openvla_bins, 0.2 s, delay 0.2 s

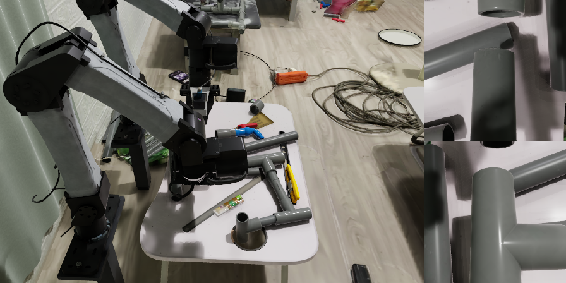R -35 72 826, 0 16 99, 100 2 0, 33. L -33 -59 949, 0 93 37, -100 0 -1, 27. Camera 653, 0 -77 -64

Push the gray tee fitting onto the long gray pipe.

128 128 128 128 128 128 0 126 143 129 112 125 124 0
